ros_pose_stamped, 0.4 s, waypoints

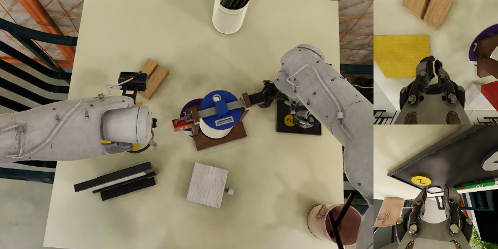R 464 -342 16, -19 -36 -91, 89 -46 0, 41. L 421 114 42, 26 0 -96, 2 -100 0, 0. Camera 215 -20 915, 23 2 -97, 7 -100 0
right_pose: {position: {x: 0.4639, y: -0.3425, z: 0.0161}, orientation: {x: 0.836, y: 0.506, z: -0.181, w: 0.108}}
right_gripper: {position: 0.0408}
left_pose: {position: {x: 0.4207, y: 0.1145, z: 0.0418}, orientation: {x: -0.991, y: -0.010, z: -0.132, w: 0.001}}
left_gripper: {position: 0.0000}

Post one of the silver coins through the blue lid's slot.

right_pose: {position: {x: 0.4639, y: -0.3426, z: 0.0161}, orientation: {x: 0.837, y: 0.505, z: -0.181, w: 0.108}}
right_gripper: {position: 0.0000}
left_pose: {position: {x: 0.4207, y: 0.1145, z: 0.0418}, orientation: {x: -0.991, y: -0.010, z: -0.133, w: 0.001}}
